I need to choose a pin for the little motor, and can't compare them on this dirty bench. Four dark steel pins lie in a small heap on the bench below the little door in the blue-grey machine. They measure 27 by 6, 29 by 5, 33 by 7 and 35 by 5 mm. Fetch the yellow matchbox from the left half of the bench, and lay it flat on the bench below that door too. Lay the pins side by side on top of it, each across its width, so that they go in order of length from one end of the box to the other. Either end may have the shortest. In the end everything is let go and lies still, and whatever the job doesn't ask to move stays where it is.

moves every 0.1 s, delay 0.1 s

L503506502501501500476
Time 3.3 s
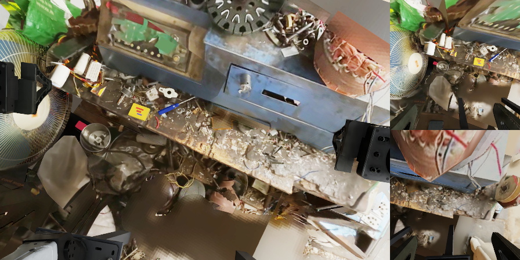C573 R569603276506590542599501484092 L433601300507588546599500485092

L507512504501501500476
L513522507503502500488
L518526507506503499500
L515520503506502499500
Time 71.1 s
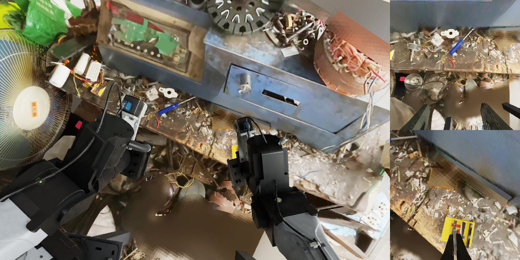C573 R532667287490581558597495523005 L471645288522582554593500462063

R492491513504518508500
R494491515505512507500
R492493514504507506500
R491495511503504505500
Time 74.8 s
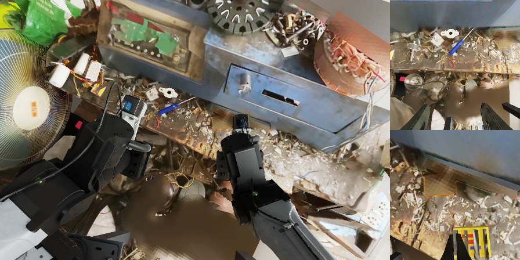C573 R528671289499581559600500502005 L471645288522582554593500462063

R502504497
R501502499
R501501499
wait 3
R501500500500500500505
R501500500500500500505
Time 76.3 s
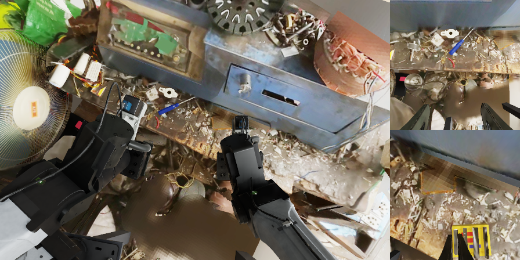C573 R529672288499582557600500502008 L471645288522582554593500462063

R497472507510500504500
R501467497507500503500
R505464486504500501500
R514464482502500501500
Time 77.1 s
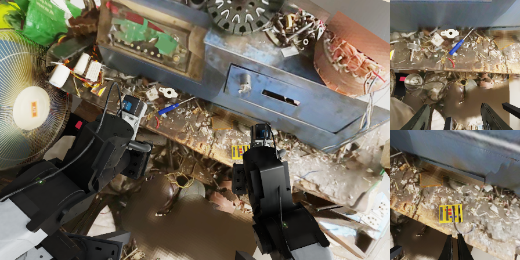C573 R537657279501581559600499500017 L471645288522582554593500462063

R519474488502496502514
R510479494503496502500
R507482496502495502500
R507484494501496501500
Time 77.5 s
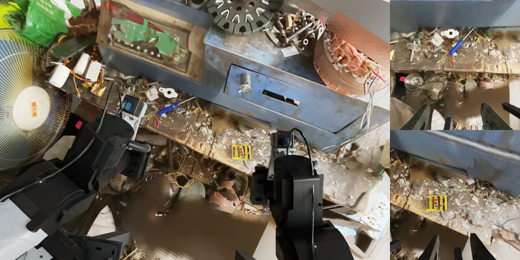C573 R544652274502582558600499499040 L471645288522582554593500462063

R508484494502496501500
R506483497503496502500
R504485498502496502500
R502487499502497502500
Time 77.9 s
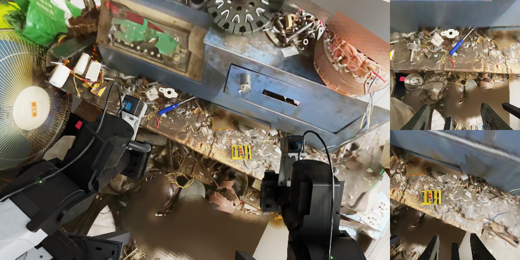C573 R548649271502583556600498500040 L471645288522582554593500462063

R502488499503497502500
R503488499503497502500
R503488499503497501500
R501488500503497501500
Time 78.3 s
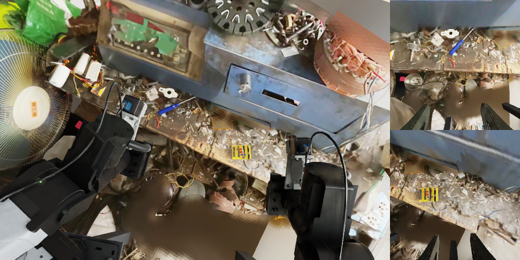C573 R550648269501583555600498500040 L471645288522582554593500462063

R499490501503498502500
R498491502503498502500
R497492502503498502500
R497492503503498502500
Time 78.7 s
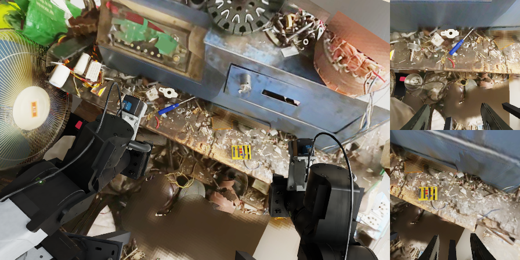C573 R551647268501583555600498501040 L471645288522582554593500462063

R498492503503499502500
R498492503503499502500
R498494502
R498496501
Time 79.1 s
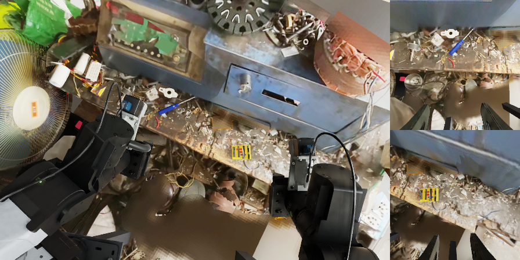C573 R551646269500582557600499502040 L471645288522582554593500462063

R499498501
hold
hold
hold
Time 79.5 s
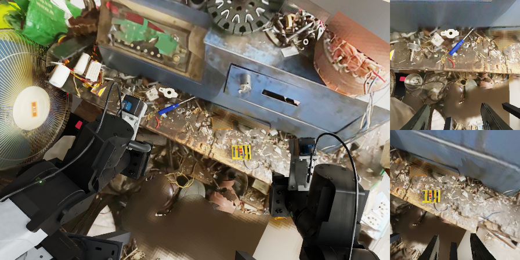C573 R550645269499582558600500503040 L471645288522582554593500462063

hold
hold
hold
hold
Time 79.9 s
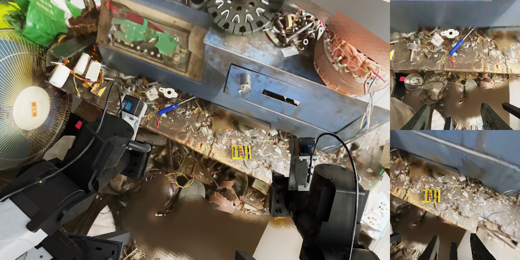C573 R550645269499582558600500503040 L471645288522582554593500462063

hold
hold
hold
hold
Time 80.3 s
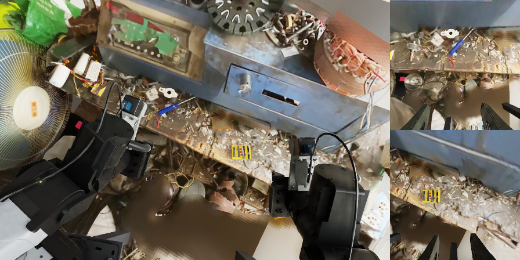C573 R550645269499582558600500503040 L471645288522582554593500462063

hold
hold
hold
hold
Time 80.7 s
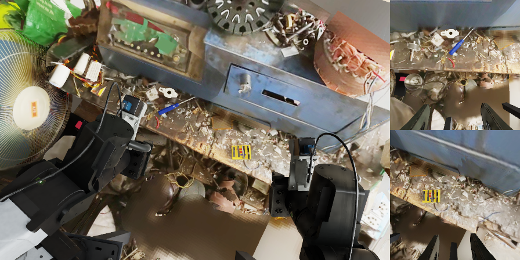C573 R550645269499582558600500503040 L471645288522582554593500462063

done
